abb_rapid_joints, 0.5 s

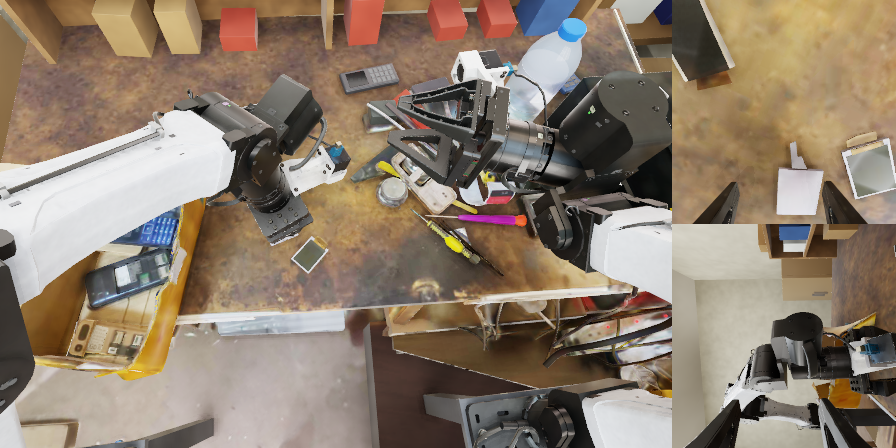R joints 4 84 34 49 -66 90, 329 -133 237, 34 94 0, -1 1 -100, 58. L joints -41 124 92 -50 3 25, 328 9 27, 8 -15 -99, -92 -39 -2, 61. Camera 86 -17 590, 36 -8 -93, -11 -99 4
T_ROB_R: MoveAbsJ [4.0,84.1,34.3,49.4,-65.9,90.3], vmax, fine, tool0;
T_ROB_R: g_MoveTo 57.8;
T_ROB_L: MoveAbsJ [-41.2,123.6,92.3,-49.7,3.3,25.3], vmax, fine, tool0;
T_ROB_L: g_MoveTo 61.2;

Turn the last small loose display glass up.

T_ROB_R: g_MoveTo 57.5;
T_ROB_L: MoveAbsJ [-41.3,122.1,90.4,-49.6,5.1,27.6], vmax, fine, tool0;
T_ROB_L: g_MoveTo 61.7;
